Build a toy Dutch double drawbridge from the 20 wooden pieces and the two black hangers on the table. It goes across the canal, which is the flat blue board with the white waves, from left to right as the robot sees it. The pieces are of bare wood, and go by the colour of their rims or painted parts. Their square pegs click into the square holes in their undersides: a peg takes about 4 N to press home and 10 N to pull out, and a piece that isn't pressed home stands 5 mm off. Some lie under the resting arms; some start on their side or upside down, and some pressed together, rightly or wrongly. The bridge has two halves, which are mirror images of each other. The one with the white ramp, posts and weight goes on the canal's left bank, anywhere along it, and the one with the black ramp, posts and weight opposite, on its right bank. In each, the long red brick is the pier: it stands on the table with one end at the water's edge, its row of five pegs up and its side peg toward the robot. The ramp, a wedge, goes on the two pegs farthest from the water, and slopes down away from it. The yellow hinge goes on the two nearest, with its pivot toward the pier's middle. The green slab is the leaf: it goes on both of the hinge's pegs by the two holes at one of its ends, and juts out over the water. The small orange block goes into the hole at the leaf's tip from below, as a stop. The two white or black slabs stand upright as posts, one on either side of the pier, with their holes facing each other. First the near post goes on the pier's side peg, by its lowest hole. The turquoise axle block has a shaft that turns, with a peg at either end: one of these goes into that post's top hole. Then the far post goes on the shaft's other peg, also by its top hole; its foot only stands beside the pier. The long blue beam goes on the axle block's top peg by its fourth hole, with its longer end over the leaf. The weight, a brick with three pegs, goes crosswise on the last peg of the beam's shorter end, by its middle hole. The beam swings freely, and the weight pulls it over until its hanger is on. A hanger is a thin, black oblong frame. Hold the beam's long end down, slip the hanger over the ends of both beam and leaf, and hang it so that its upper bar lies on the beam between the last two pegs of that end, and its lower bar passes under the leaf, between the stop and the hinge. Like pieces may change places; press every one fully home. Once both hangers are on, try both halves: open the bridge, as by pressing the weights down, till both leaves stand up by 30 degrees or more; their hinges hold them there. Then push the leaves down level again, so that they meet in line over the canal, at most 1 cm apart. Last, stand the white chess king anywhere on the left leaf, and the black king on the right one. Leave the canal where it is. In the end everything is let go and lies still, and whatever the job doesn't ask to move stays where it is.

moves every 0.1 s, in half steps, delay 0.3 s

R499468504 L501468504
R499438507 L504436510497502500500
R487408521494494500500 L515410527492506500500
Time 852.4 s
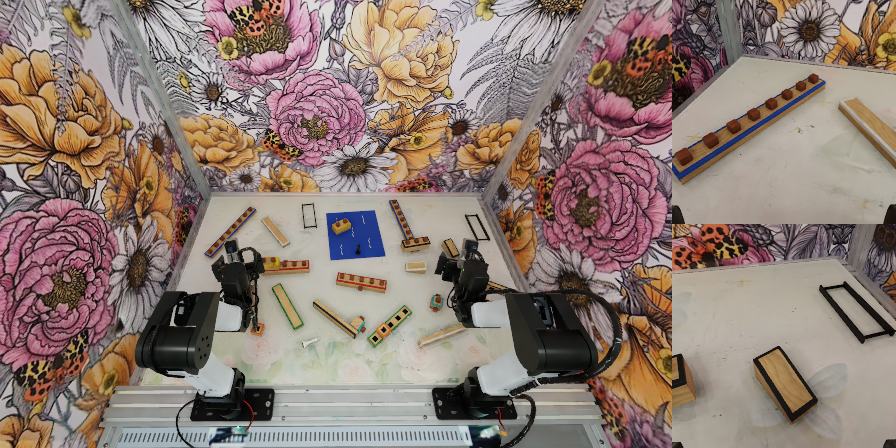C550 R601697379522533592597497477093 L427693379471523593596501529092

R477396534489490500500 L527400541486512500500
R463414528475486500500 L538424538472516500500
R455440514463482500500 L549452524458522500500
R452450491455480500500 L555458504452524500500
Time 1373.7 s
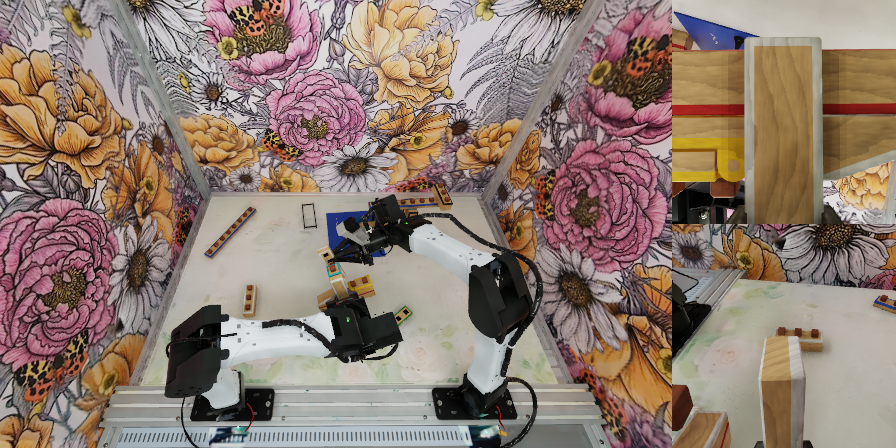C550 R501668358408531477477504597016 L508676336493551586405524478031

R501464493506494511490 L494480511513496501490
R501464493506494511490 L493480510513496501490
R501464493506494511490 L491480511513496501490
R501464493506494511490 L493480510511496500490
R501464493506494511490 L493480510511496500490
R501466493504494510490 L493482510511496500490
R500468494506496509490 L493482510511496503490
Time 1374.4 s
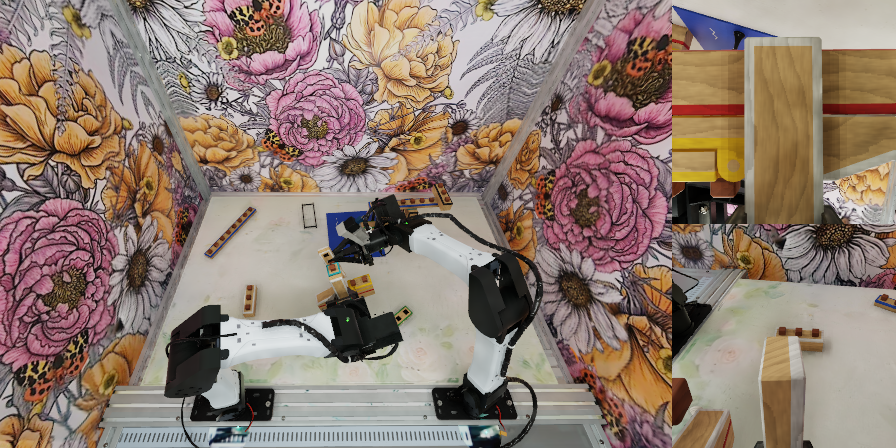C550 R501668358408531476477504597016 L508675337493550586405524479031

R500476497506498506490 L493482510511496503490
R500484497504498504490 L493482510511496503490
R501488499 L493482510511496503490
R500490500 L493482510511496503490
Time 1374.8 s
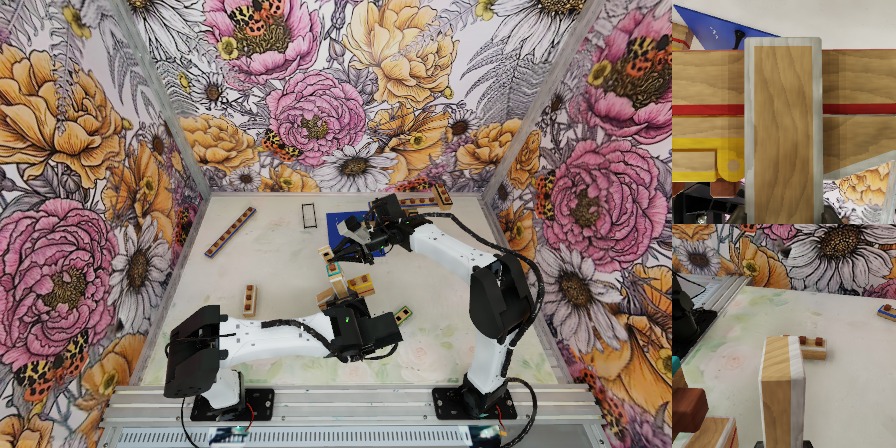C550 R501665357407528475475503597016 L508675337493550586405525479031

R500490500 L494484508510496501490
R500492500 L496488507507496501490
R500492500 L497492506
R500492500 L499496504
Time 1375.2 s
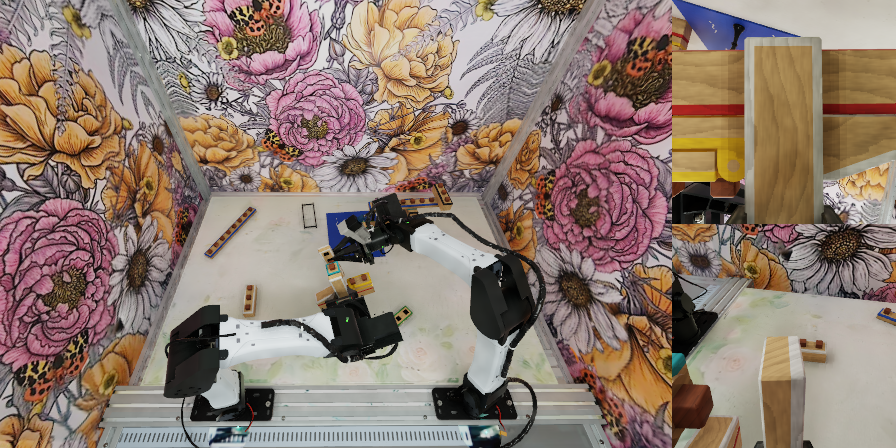C550 R501665357407528475474502597016 L508674337492547588405524478031

R500492500 L499496504
R500492500 L500498503
R500492500
R500494500 L497500508499498499490
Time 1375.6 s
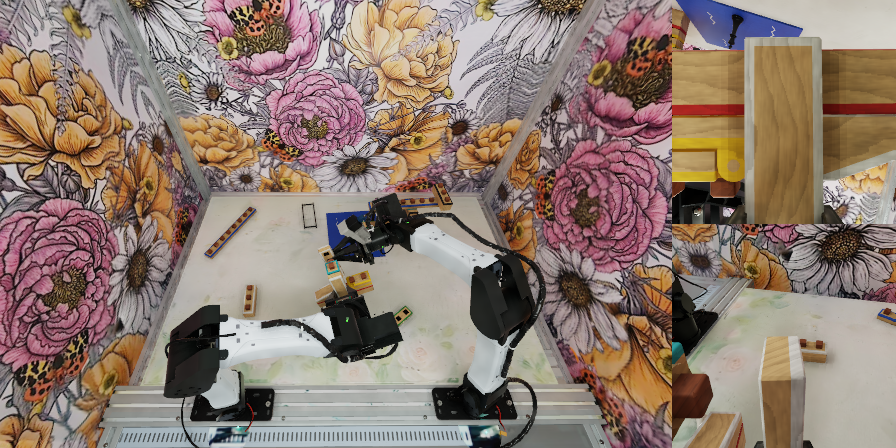C550 R501665357407528475474502597016 L507673338491546589406524478031

R500498500500500500490 L493502513494496497490
L493504516493494496490
L494504514493496496490
L499504513492496494490
L503504508492498494490
L506504503492500494490
L510504499492502494490
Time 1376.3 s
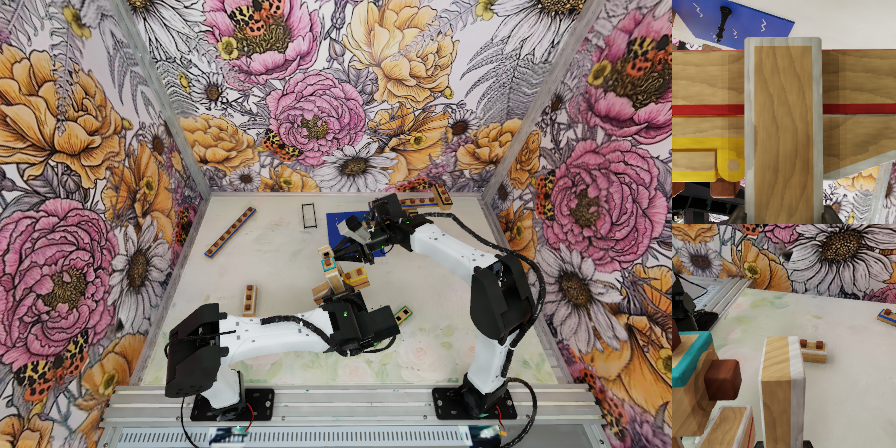C550 R501665357407528475474502597016 L505673341488546588406524474031

L511504497492502494490
L511504497492502494490
L511502497492502494490
L511504497492502494490
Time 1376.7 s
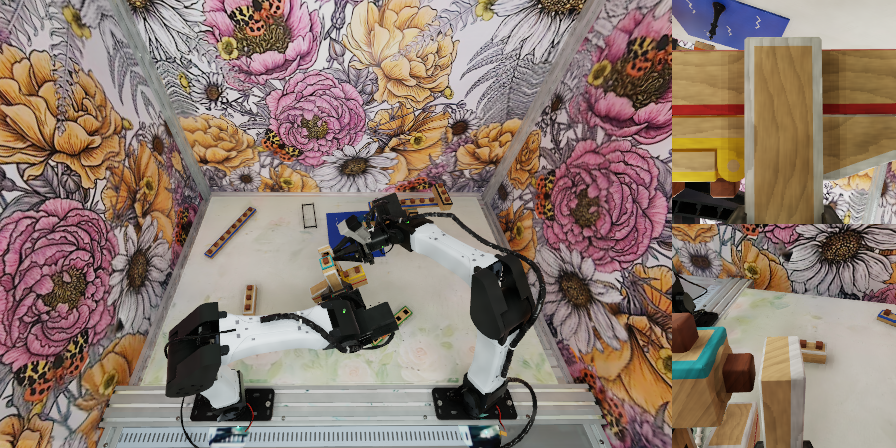C550 R501665357407528475474502597016 L504673341487546588407524473031

L511504497492502494490
L511502497492502494490
L511502497492502494490
L511502497492502494490
L511504497492502494490
L511504497492502494490
L510504499493502496490
L507504499494502497490
L507504499494502497490
L507502499494502497490
L507502499494502497490
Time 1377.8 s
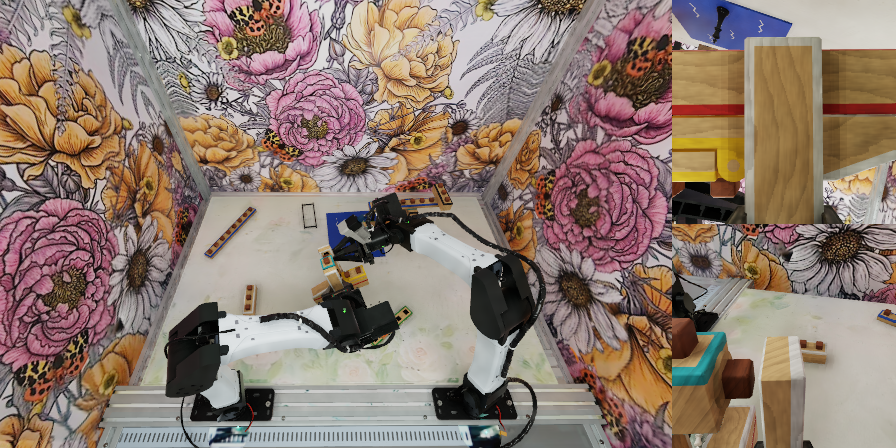C550 R501665357407528475474502597016 L505673341488547587407525473031

L506502500494502497490
L506502500
L506502500
L507502499
L507502499496500496490
L507502499496500496490
L507502499496500496490
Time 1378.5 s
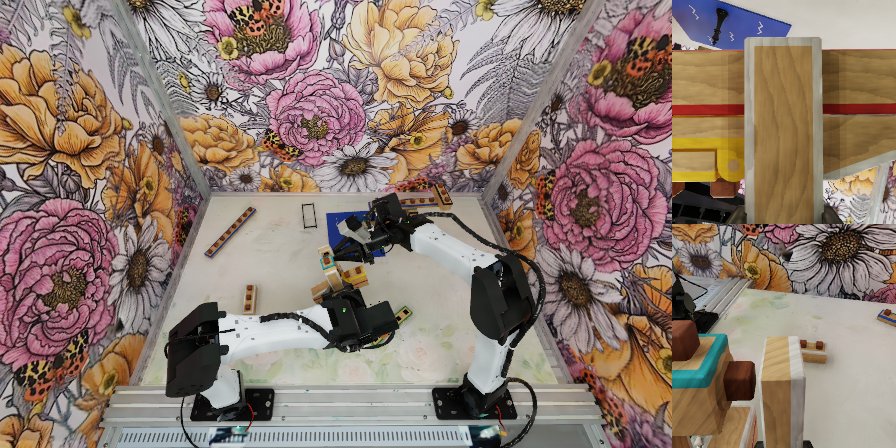C550 R501665357407528474474502597016 L505674341488548587407524474031

L507502499
L507500501499500496490
L506498506501500496490
L503500506
L503500506
L503502503
hold
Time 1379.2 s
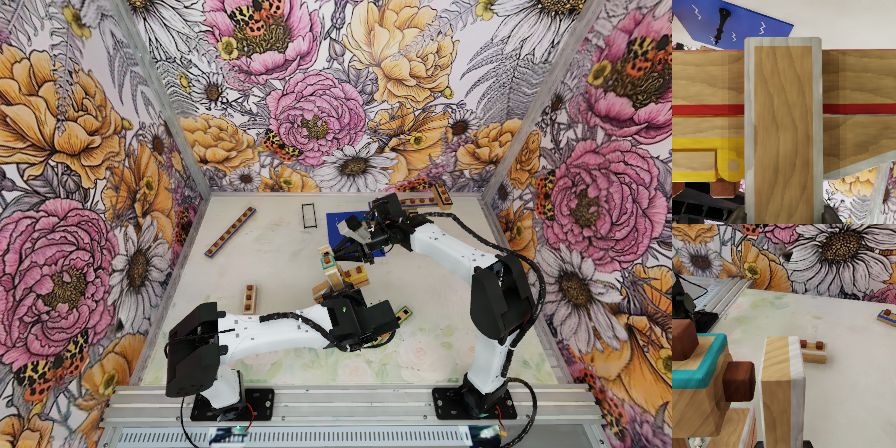C550 R501665357407528475474502597016 L505673342488548587407525473031

hold
L500502500500502503490
L499502501
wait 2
L497502503
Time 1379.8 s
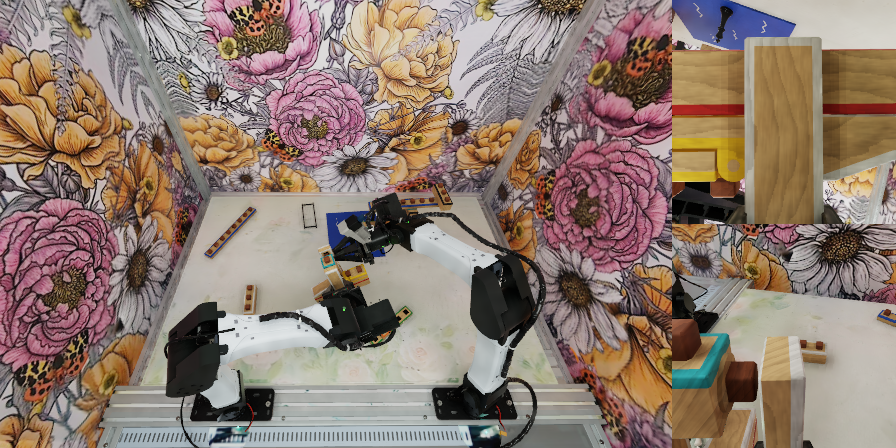C550 R501665357407528475474502597016 L505673342488548587407525474031

L497502506
L496502507500500503490
L496502507
L497504506
